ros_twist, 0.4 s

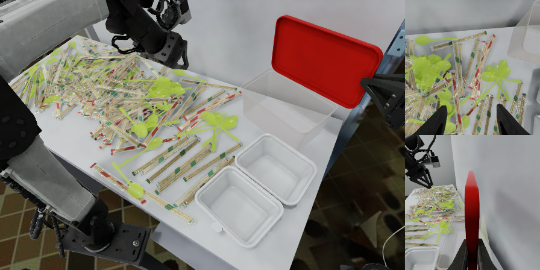R 322 -212 245, 65 76 -3, 76 -65 -2, 12. L 387 197 221, 42 -22 -88, -42 -91 3, 57. Camera -82 -5 583, 57 20 -80, 20 -97 -10

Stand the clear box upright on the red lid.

right_twist: {linear: {x: -0.021, y: -0.059, z: 0.019}, angular: {x: 0.98, y: 1.32, z: -0.02}}
right_gripper: {position: 0.000}
left_twist: {linear: {x: 0.109, y: -0.163, z: -0.093}, angular: {x: -0.04, y: -0.04, z: -0.42}}
left_gripper: {position: 0.040}
